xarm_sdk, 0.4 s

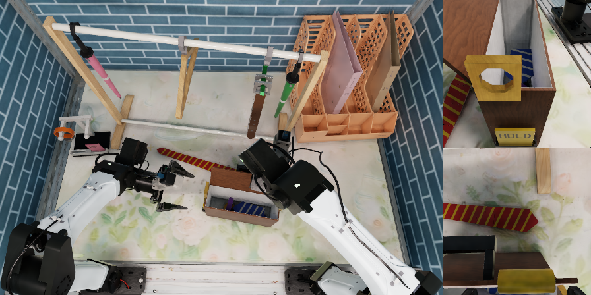R 262 -143 238, 41 -7 -91, -18 -98 -1, 57. L 237 83 150, -15 -92 -36, -99 16 0, 91. Camera 53 -17 922, 38 0 -92, 1 -100 0
right.set_servo_cartesian([262.3, -142.6, 238.5, -179.3, -24.6, -10.7])
right.set_gripper_position(529)
left.set_servo_cartesian([236.9, 82.8, 150.1, -180.0, -68.7, -99.1])
left.set_gripper_position(840)

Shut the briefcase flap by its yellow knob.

right.set_servo_cartesian([267.0, -146.3, 225.5, -179.8, -25.1, -10.0])
right.set_gripper_position(535)
left.set_servo_cartesian([237.0, 82.8, 150.0, -180.0, -68.7, -99.0])
left.set_gripper_position(847)
